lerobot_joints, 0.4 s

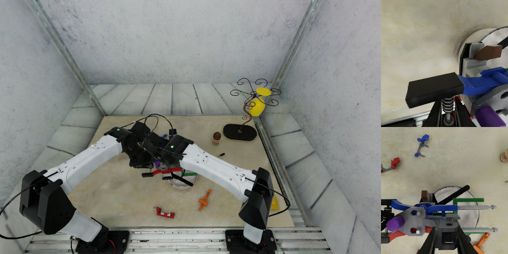R joints 58 106 103 -69 24 50, 274 8 211, 50 2 -87, 7 -100 1, 27. L joints -25 94 78 -67 13 -31, 273 130 143, 2 -27 -96, 7 -96 27, 13. Camera -55 -55 792, 66 -1 -75, -1 -100 0
{"right_j1.pos": 58.0, "right_j2.pos": 105.6, "right_j3.pos": 103.2, "right_j4.pos": -69.3, "right_j5.pos": 23.9, "right_j6.pos": 49.9, "right_grip.pos": 27, "left_j1.pos": -25.2, "left_j2.pos": 94.0, "left_j3.pos": 78.3, "left_j4.pos": -66.8, "left_j5.pos": 13.5, "left_j6.pos": -30.7, "left_grip.pos": 13}

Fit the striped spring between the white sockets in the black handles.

{"right_j1.pos": 58.0, "right_j2.pos": 105.6, "right_j3.pos": 103.2, "right_j4.pos": -69.3, "right_j5.pos": 23.9, "right_j6.pos": 50.3, "right_grip.pos": 0, "left_j1.pos": -25.2, "left_j2.pos": 93.7, "left_j3.pos": 77.9, "left_j4.pos": -66.1, "left_j5.pos": 12.9, "left_j6.pos": -30.8, "left_grip.pos": 28}
